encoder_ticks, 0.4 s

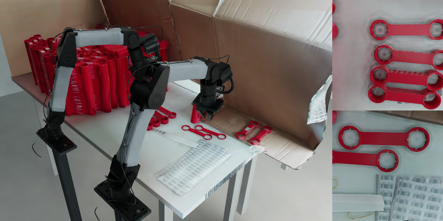R joints -4 113 101 -65 -8 -15, 433 -237 131, 24 11 -96, 21 -97 -6, 25. L joints -21 110 105 -71 -6 -20, 397 93 171, 28 0 -96, -1 -100 0, 21. Camera -376 -828 783, 59 61 -53, 71 -70 0
2005,3336,3201,1313,1962,1879,25,1805,3295,3243,1246,1979,1816,21

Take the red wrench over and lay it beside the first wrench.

done
